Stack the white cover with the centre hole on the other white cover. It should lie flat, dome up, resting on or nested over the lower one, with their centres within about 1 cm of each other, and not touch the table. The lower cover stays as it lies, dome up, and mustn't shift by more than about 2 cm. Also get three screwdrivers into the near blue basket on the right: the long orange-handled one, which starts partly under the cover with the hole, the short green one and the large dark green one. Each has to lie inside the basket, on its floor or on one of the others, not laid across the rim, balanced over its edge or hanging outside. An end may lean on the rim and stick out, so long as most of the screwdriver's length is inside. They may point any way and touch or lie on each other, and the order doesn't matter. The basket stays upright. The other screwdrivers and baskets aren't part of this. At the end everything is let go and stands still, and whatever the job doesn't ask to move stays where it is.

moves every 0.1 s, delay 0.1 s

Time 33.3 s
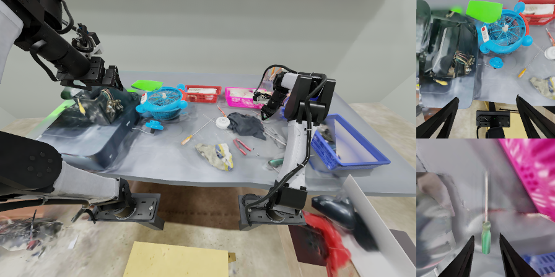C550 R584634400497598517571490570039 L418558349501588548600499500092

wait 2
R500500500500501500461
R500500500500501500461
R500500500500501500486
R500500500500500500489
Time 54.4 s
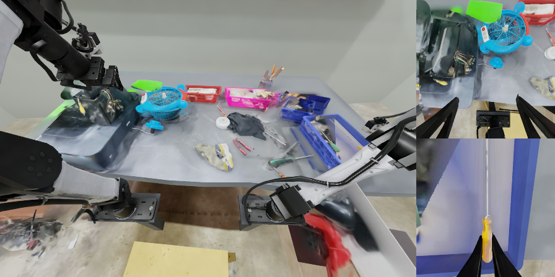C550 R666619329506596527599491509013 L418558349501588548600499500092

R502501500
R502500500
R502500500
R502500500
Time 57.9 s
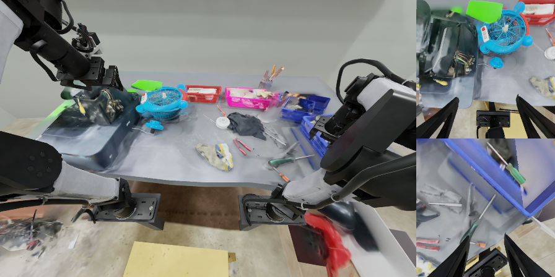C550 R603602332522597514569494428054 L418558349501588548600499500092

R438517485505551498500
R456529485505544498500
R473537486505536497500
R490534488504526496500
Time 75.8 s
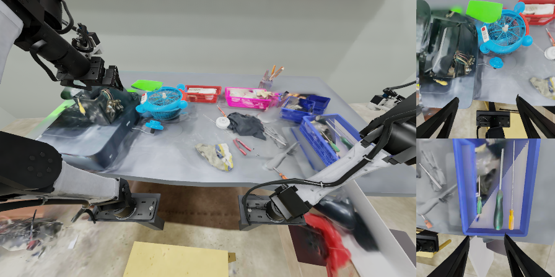C550 R646591331498596527600499510055 L418558349501588548600499500092

done
